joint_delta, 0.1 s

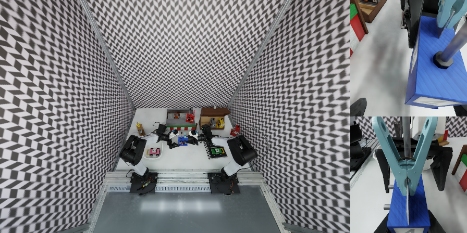R joints 22 96 39 19 -63 -35, 266 -33 116, -2 96 -28, 100 1 -2, 34. L joints -23 96 45 -4 51 39, 276 49 85, 3 -86 -50, -98 -12 14, 104. Camera -112 59 896, 63 1 -77, 0 -100 -1

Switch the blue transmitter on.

R500500500500500500466 L496516513528485480501
